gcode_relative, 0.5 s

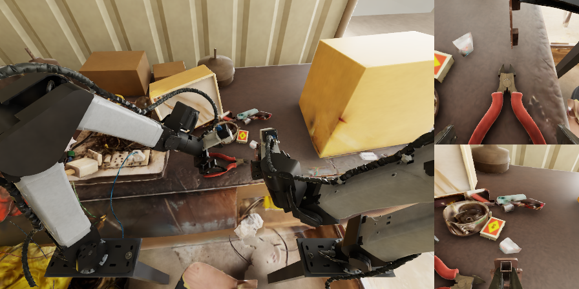R 270 -128 94, 95 10 -29, 14 -98 11, 8. L 278 -9 42, 7 -78 -63, -99 -10 2, 92. Camera -79 4 557, 62 0 -78, 0 -100 0

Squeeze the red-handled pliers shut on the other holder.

T1 G91 G1 X-0.4 Y2.4 Z-12.7 A-0.4 B0.0 C0.2 S0.0
T2 G91 G1 X0.0 Y0.0 Z0.0 A0.0 B0.0 C0.0 S93.2
